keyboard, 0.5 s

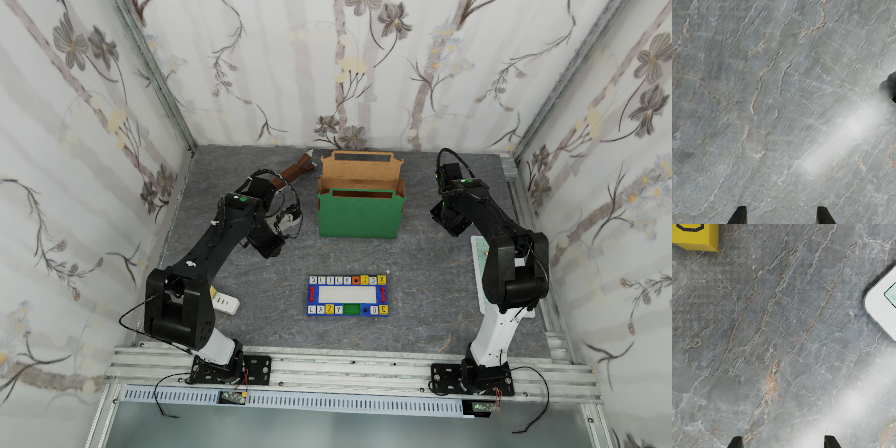R 332 904 515, 21 96 17, 64 0 -77, 38. L -172 858 422, 14 99 10, 67 -2 -74, 34. Camera 974, 0 86 50, 100 0 0

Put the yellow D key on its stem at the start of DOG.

R> d18 f5 w50 e2 l1
